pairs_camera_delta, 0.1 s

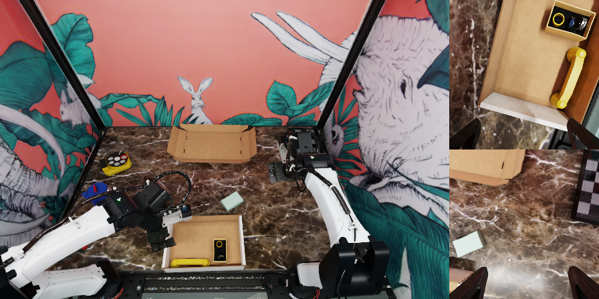R 204 80 815, -9 17 98, 98 -14 12, 83. L -179 266 749, 30 52 80, 32 74 -60, 95. Camera 870, 0 -64 -77

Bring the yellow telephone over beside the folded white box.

R: position x=+0 y=+0 z=+0 rotation rx=+0.1 ry=+0.0 rz=+0.0 grip=-1 | L: position x=-32 y=-20 z=+13 rotation rx=-0.4 ry=-3.5 rz=-4.9 grip=+1
